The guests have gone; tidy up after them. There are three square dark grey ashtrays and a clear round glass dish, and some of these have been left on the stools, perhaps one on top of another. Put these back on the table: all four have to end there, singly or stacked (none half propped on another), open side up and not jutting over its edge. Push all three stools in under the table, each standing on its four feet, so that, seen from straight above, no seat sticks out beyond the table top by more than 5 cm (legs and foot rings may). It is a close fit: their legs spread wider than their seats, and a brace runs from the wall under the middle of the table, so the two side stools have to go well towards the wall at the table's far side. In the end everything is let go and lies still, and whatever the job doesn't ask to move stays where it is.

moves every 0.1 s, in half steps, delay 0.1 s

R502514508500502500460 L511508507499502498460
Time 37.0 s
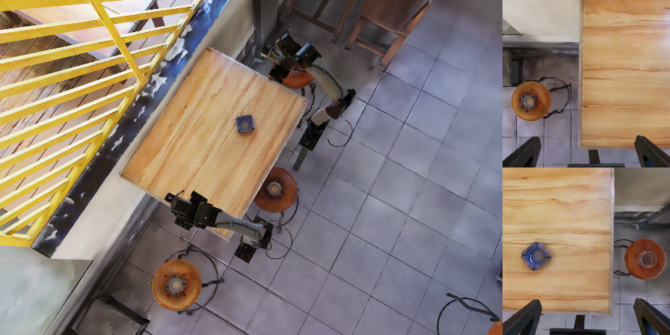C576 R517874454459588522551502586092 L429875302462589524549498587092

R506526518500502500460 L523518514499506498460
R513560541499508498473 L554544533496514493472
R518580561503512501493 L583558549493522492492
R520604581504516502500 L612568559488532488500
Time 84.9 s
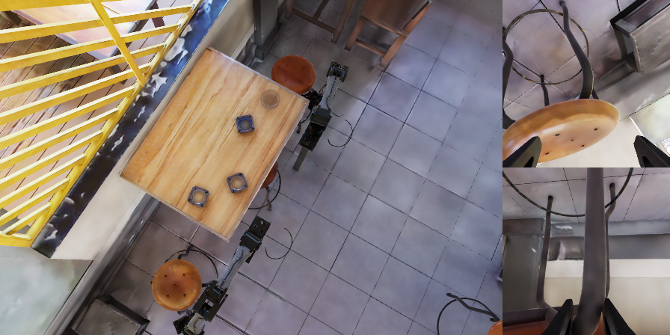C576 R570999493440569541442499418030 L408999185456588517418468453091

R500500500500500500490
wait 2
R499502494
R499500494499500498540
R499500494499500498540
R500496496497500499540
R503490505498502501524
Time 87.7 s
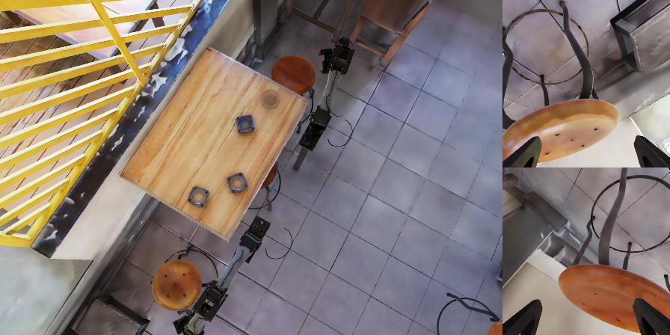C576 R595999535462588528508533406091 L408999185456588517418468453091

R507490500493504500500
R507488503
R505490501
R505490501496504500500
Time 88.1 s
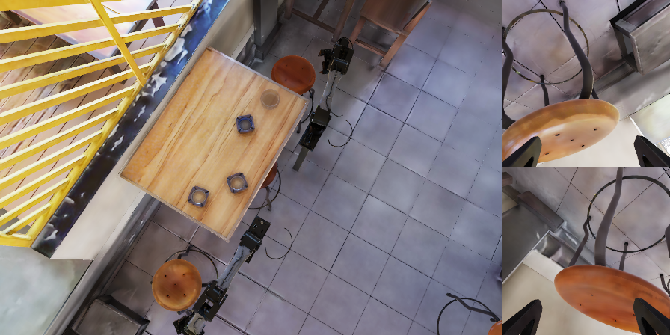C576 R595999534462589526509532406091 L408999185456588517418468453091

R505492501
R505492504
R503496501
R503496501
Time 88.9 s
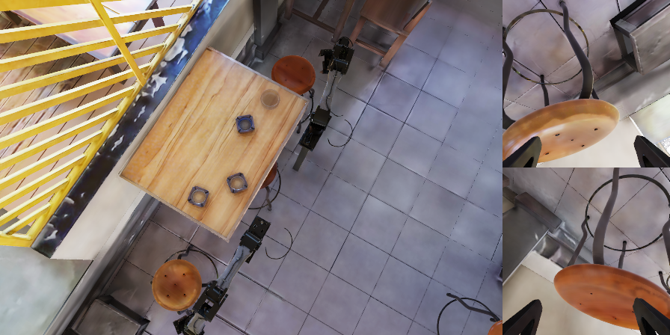C576 R595999534462589525507530405091 L408999185456588517418468453091

R502496503
R502496503
R502496503
R502496503
R501510506 L498516504
R502526511503496501500 L498530508
R500556512503494501500 L496560509
R495588499499492503500 L497588514502502499500
R488602479495490503500 L498602520
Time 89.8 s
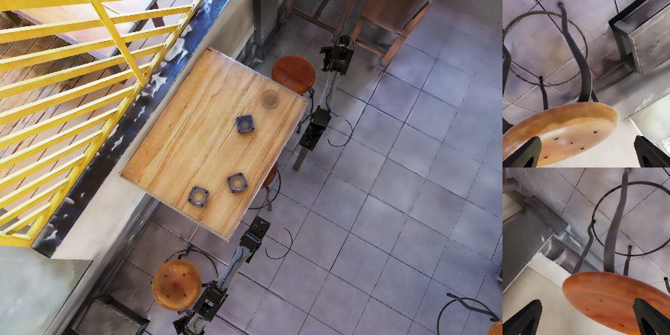C576 R597999539464589529508534406091 L408999184455588516418467453091

R486602473493490504500 L503604524
R488590479496492505500 L500596519
R483574487499494503500 L493580516
R477566486499494503500 L491570520
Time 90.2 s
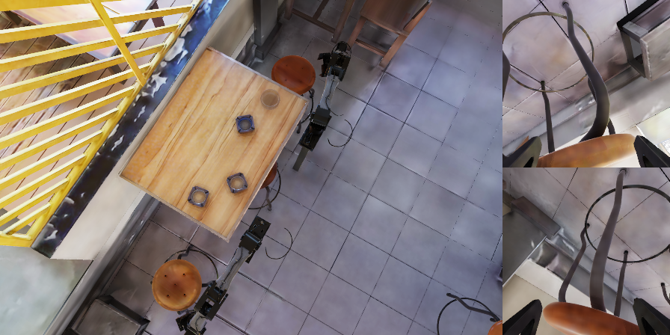C576 R597999538463589526510532406091 L408999185456588517418468453091

R465546481498494504500 L490548534
R456530484499494503500 L485532541
R448516487499494503500 L483520545501502497500
R447510490499494503500 L483516550
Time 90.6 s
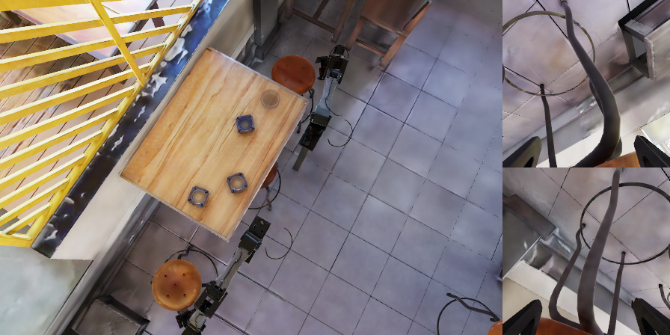C576 R592999533461590522511528405091 L406999190456588518417467455091

R449494507503492501500 L477506547501504495500
R447486520506488499500 L464496549502508496500
R422486514502482499500 L451490574506518494500
R397486508498476501500 L439488597509524495500
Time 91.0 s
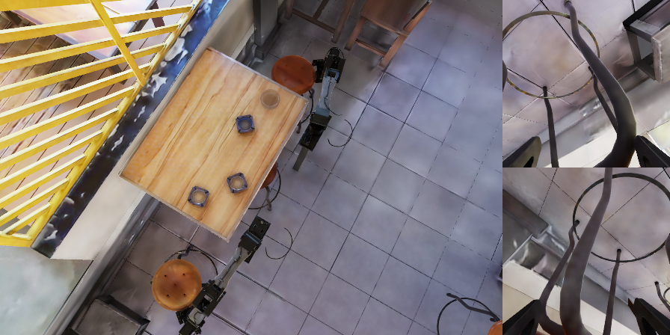C576 R589999532463591521513527405091 L406999191459590515416468456091

R371484502498470504500 L428486622511530496500
R349484492495466508500 L426484642516534495500
R366484487494470510500 L443486627519528496500
R366486475494472513500 L454488630520528495500
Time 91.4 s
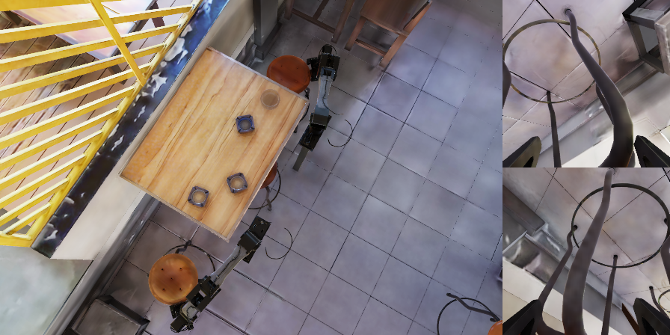C576 R578999535467593518523526406092 L396999201463591516411469467092

R370488466492472514500 L464490631520528495500
R394488467492476514500 L479490610519522493500
R388490464494474513500 L478490620519526493500
R377490457494470513500 L474492632519528493500
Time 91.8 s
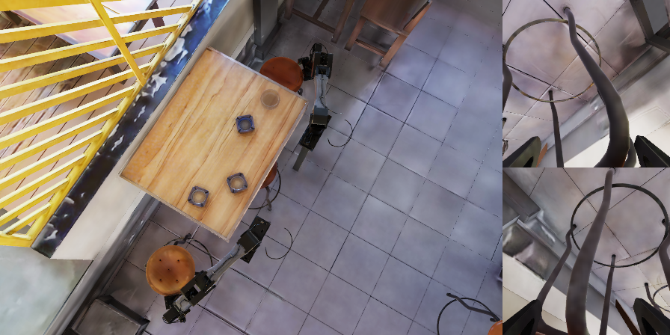C576 R569999534466593515529525408092 L392999208464591519408470474092

R388492457492472514500 L481492621519526493500
R374492452492468514500 L480492635520528490500
R364494444490468515500 L480494647520532490500
R383494444490472515500 L491494629520528490500
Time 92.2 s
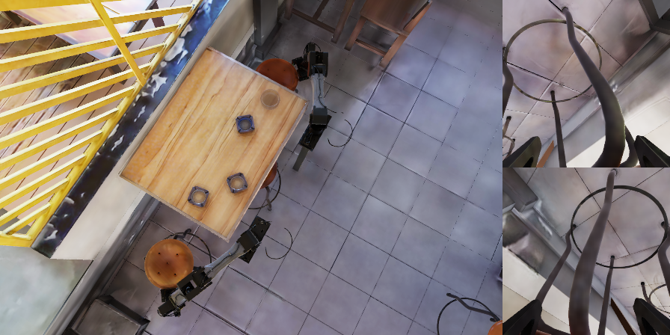C576 R560999533466593513535526410092 L387999217466592521406470481092

R379494437489470513500 L492494640521530488500
R373494431488468514500 L496494645520530486500
R392494436487470513500 L504494628520526486500
R386492430486468511500 L507494636520528483500
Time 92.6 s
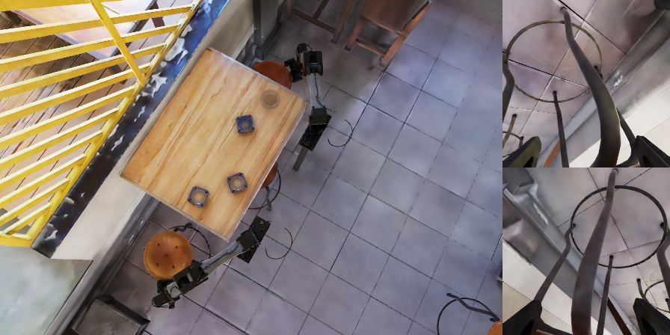C576 R548999530465593510543525413092 L381999228470592524405471492092

R380492420483466510500 L510494645521530481500
R398492423483470510500 L515494626519526482500
R392494413480468510500 L516494637519528482500
R386494403477468509500 L519492645518530480500
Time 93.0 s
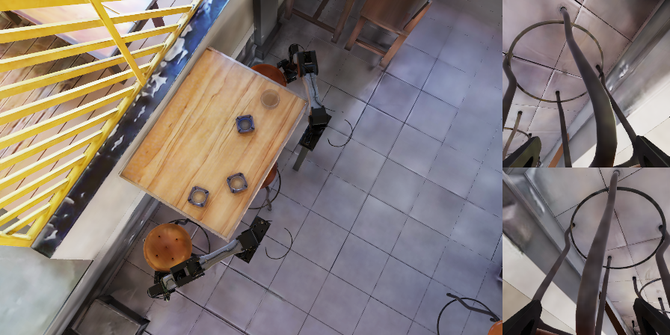C576 R538999528465594507550525417092 L378999239473593527404472500092

R405494410479472508500 L524492626518526480500
R399494402476470507500 L524492635518528480500
R395496395476468507500 L526492641518530480500
R413496401478472506500 L528492621518524483500
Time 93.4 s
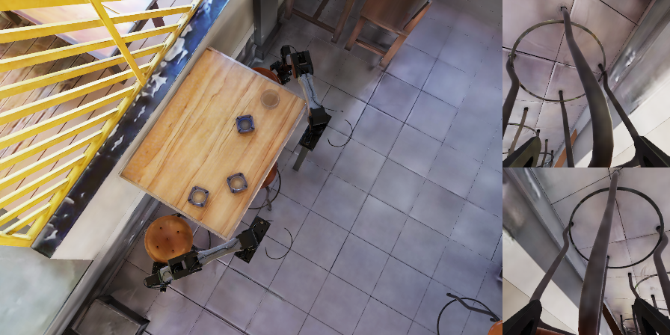C576 R529999525466594504556524421092 L377999248478593528404474508092

R407498390477470509500 L527490628518526483500
R401498384476468510500 L528490637518528483500
R417498396477472509500 L532492620518524483500
R413498389477468512500 L535492628518528483500
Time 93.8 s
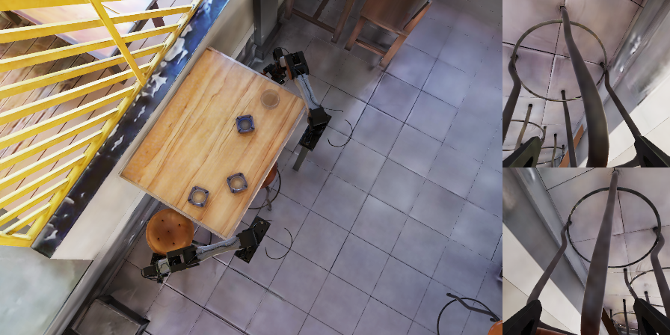C576 R519999518466594499563522426092 L375999260481593530405475517092

R410498381475468513500 L536492639518530483500
R424498392475472513500 L537492617516524484500
R424498389473470514500 L541492627515526482500
R424498385471470515500 L543492635515528482500
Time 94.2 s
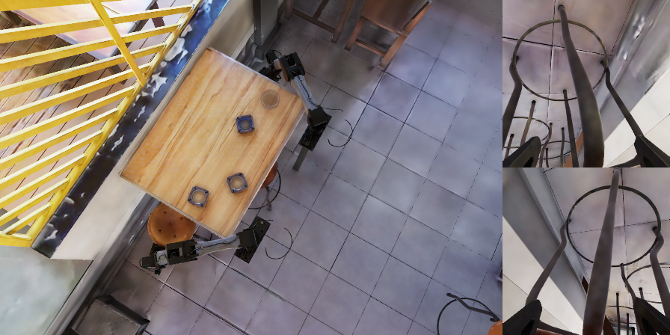C576 R511999513466594496568522430092 L374999271485593532406476526092

R438498392472474512500 L544492616515524482500
R441498393472474512500 L546494624516526484500
R444500391470474513500 L547494630518528483500
R453500398472476512500 L547494610516524484500
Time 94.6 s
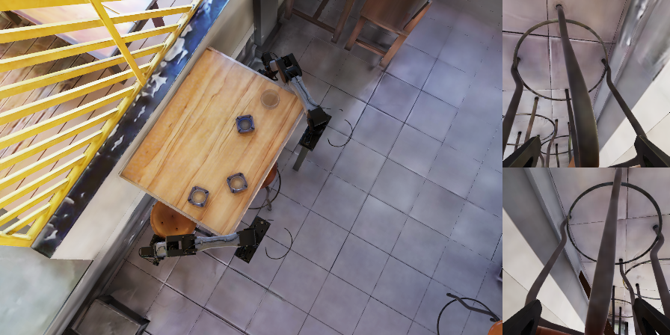C576 R505999510464593493571522433092 L374999282488594533409476534092

R456500398471478510500 L550494619518526483500
R456502398471480510500 L552496627519526484500
R459502401473480509500 L552498611518522483500
R463502403473482509500 L557500620520524483500
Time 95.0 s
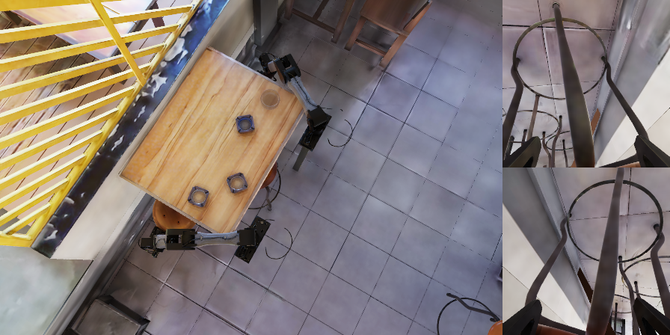C576 R503999508464593491573522435092 L375999292491593535412476541092

R468502407473482509500 L561500629522528482500
R472504410473484509500 L562502628525528483500
R473504411475484508500 L565506629525526483500
R474504413475484508500 L570510617525524480500
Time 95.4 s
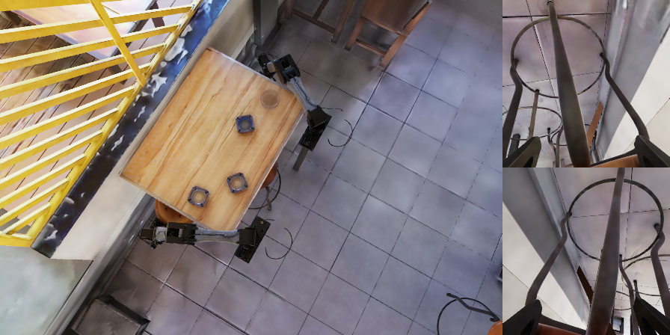C576 R502999507463593490573522435092 L374999303493592538417473549092

R478504416475486508500 L573514603524520478500
R483504424476488507500 L574516589522516478500
R494504439480490505500 L575518579519514477500
R505502457483494503500 L572518566516512476500
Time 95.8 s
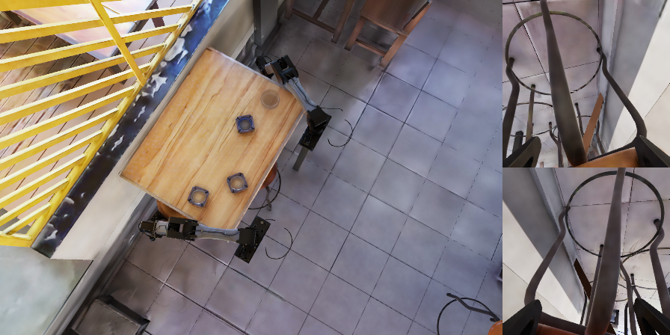C576 R498999501461591485575522438092 L375999311494591542420471552092

R510504462484496500500 L571520560516510476500
R510504462484496500500 L569518554516510476500
R510504462484496500500 L570518551514508477500
R510504462484496500500 L571518549514508477500
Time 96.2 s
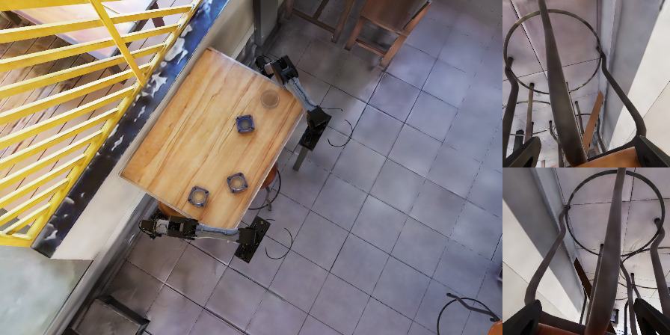C576 R498999501461591485575522438092 L375999312495590543421470553092

R510504462484496500500 L571518549514508477500
R510504462484496500500 L567518546513508478500
R510504462484496500500 L565518538511506479500
R516500472484496500500 L559516528509504480500
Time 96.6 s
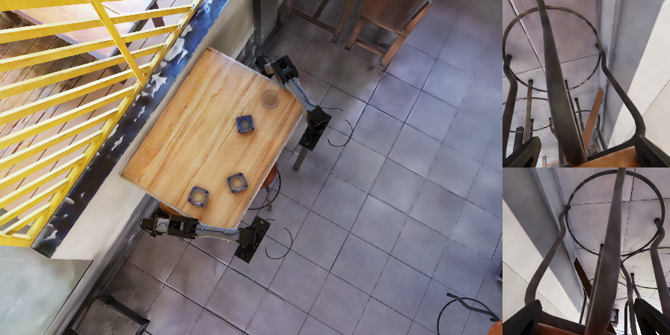C576 R498999501461591485575522438092 L377999317497589546421470554092

R524496481484496500500 L550516514506504483500
R538488501484496500500 L540514501502502485500
R549482520487496501500 L531514489497500488500
R550478526487498501500 L520510483495500491500
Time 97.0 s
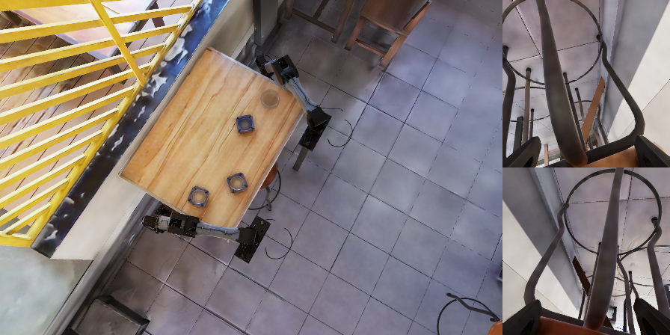C576 R499999501461590481577520439092 L382999321503586551421471553092

R551480535493502500500 L512508481492500495500
R552462548499506498500 L509508483493500497500
R552444564505508497500 L504508484495500499500
R544440569508508498500 L502506485493500500500
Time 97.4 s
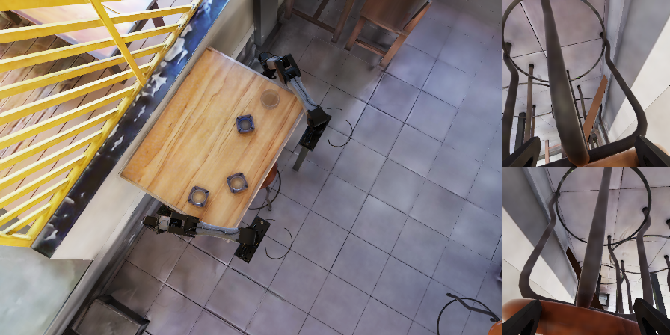C576 R503999499462588471579514441092 L384999320505586551420473553092

R536414581513508499500 L495498480
R532392593517510501500 L487488475
R527402596520510502500 L483486480
R524416602524512502500 L469464467
